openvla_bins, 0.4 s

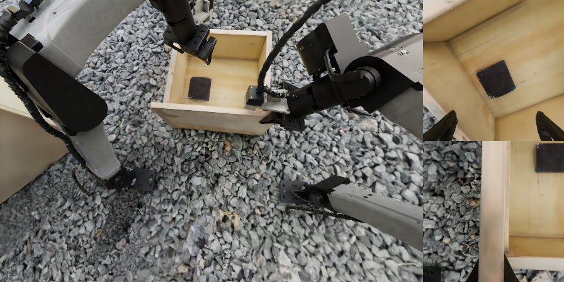R 139 -60 418, -44 17 88, 7 -97 23, 15. L -48 -251 464, 16 11 98, 86 47 -20, 89. Camera 557, -5 -20 -98

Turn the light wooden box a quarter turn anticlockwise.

147 117 129 126 123 100 0 127 103 133 150 156 163 241
